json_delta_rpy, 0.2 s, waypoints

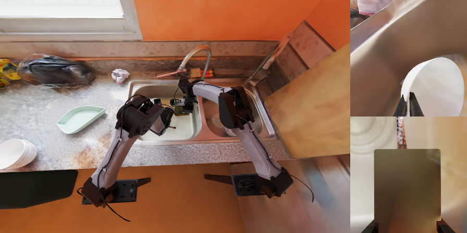R 449 -48 47, 1 7 -100, 99 -12 0, 57. L 443 208 86, 74 64 -21, 48 -72 -50, 5. Camera 62 56 741, 44 -4 -90, -4 -100 2

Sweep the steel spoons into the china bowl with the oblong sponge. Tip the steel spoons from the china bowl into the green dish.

{"right": {"position": {"x": -0.9, "y": 5.7, "z": -6.0}, "rotation": {"roll": 2.0, "pitch": -0.1, "yaw": 0.0}, "grip": 0.18}, "left": {"position": {"x": -0.3, "y": 0.2, "z": -6.9}, "rotation": {"roll": 1.1, "pitch": 1.9, "yaw": -0.1}, "grip": 0.00}}
